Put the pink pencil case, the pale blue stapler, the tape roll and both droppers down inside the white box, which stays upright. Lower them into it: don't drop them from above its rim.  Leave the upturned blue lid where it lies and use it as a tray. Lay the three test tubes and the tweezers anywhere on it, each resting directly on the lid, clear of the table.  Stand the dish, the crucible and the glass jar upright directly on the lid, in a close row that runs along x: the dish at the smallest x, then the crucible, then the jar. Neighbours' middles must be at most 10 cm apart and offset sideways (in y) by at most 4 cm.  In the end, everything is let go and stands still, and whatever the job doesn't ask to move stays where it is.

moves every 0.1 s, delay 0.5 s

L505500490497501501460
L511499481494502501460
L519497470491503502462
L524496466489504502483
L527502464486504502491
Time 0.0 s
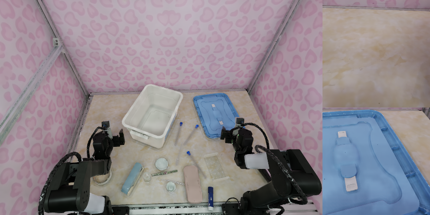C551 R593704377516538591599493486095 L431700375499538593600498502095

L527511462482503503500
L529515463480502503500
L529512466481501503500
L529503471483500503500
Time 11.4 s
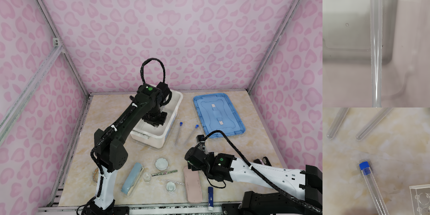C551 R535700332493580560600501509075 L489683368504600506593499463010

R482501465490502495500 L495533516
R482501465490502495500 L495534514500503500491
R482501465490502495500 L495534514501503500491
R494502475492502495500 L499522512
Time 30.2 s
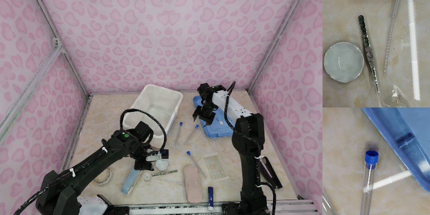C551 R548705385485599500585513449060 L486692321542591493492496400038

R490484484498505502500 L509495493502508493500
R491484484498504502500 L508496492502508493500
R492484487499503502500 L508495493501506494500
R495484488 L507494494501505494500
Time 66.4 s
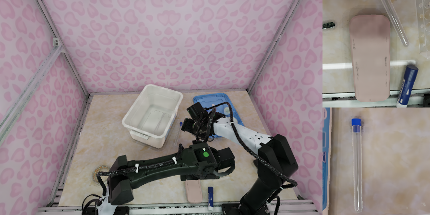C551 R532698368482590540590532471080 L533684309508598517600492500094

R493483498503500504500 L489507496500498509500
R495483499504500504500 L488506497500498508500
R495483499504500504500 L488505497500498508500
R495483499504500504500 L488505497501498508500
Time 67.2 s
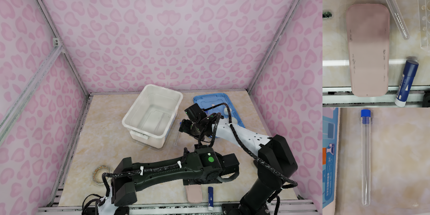C551 R529698367479589540590534472080 L534686306506598516600494501094

L496500502
L498500502
hold
hold
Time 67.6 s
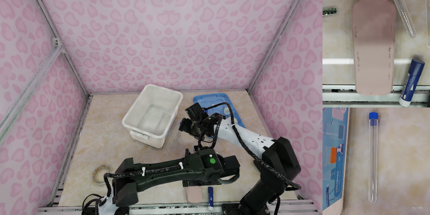C551 R528694367477587543589537473080 L532687305501599516600499502094

hold
R497506506500500500460 L501508504502501499500
R494512511500500500460 L501516508503501500500
R490520517500500500465 L501527513505501500500
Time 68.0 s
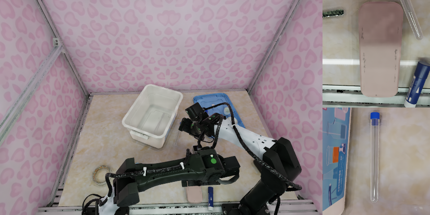C551 R528694367476587543589537473080 L531687305499599517600501503094

R487529522500500500486 L503531516506501499500
R486533524500501500493 L505534518507501498500
R486532526 L507533520507501497500
R487530526 L507534520507501496500
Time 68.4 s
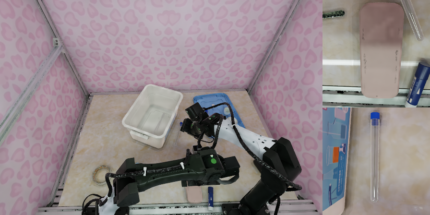C551 R528694367476587543588538473041 L531689306497598518600502503094

R488530526 L507536519507501496500
R493522519 L506527513505502497500
R495522515 L507526510503502497500
R496521513 L507524508502502497500
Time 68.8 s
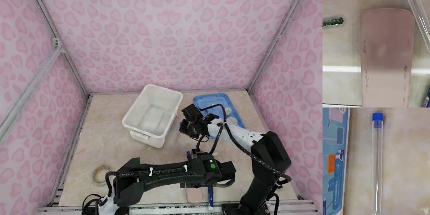C551 R524703372477588542589536472027 L530700309495597523600504503094

R497524512 L503527507
R500523508 L501522506
R502522505 L501519505
R503520503 L502516505
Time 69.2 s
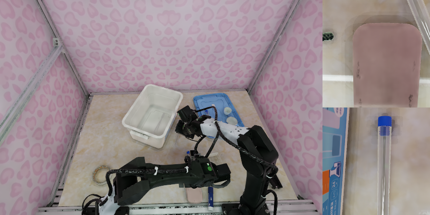C551 R521710376476587542589537473027 L531708312497596527600502503094

R505523502 L500516504
R506526500498501498500 L499517504
R507528498497501497500 L498517504
R507527498497501497500 L498516504
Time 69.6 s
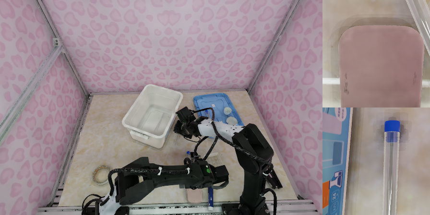C551 R519713379475586544588539474027 L532714313499596528600501502094

R507526498497501497500 L497516504
R508525498497501497500 L497513504
R508523498497501497500 L498510503
R508521497497501497500 L498508503
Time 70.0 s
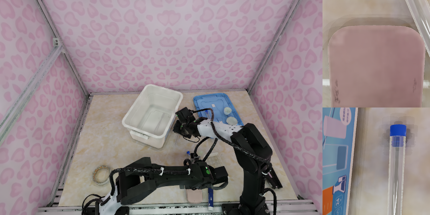C551 R518715380474585545588540474027 L532717313499596528600500502094

R508519497497501497500 L497507503
R508519497497501497500 L497507503
R508519497497501497500 L496507503
R508517497497501497500 L497506503
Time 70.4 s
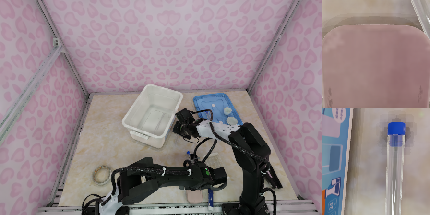C551 R518717380474585545588540474027 L532720313500596528600500502094

R507511499 L498504502
R504503501
R501499502
hold
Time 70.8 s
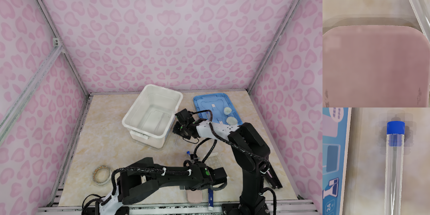C551 R518719379474586544588540474027 L532720313500596528600500502094

hold
hold
R500499501501500500473 L499500500501500500460
R500499501501500500473 L499500500501500500460
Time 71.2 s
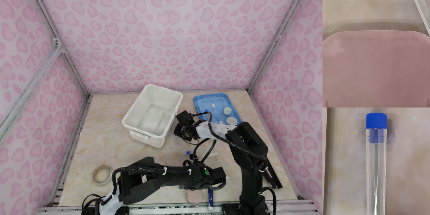C551 R520722379476587543588538472027 L532722314499596528600501501094

R500499501501500500488 L500499500500500500460
R501499500500500500488 L500499500500500500460
R501500499500500500488 L500499499500500500460
R501500499 L500499499500500500460
hold
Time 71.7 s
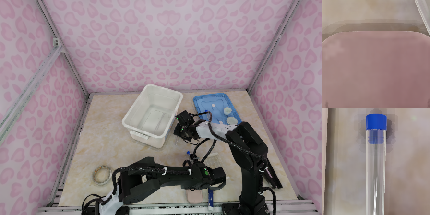C551 R520722379476587543588538472013 L532722314499596528600501501070

hold
hold
hold
R504484502
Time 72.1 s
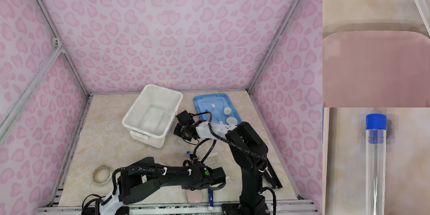C551 R520722379476587543588538472013 L532722314499596528600501501070

R507468503500498499490
R517458511500496497490
R523449520501494496490
R524449527502492496490
R524456526501490495490
R523466522499488493490
R523474521497487492490
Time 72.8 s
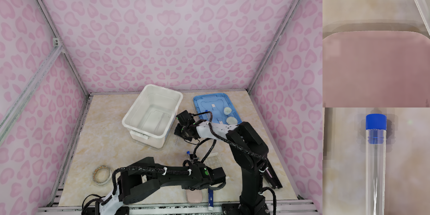C551 R523720379478588541590535472013 L532722314499596528600501501070

R524485522496486491490
R525496522494486490490
R526504520493486490490
R525504520494486490490
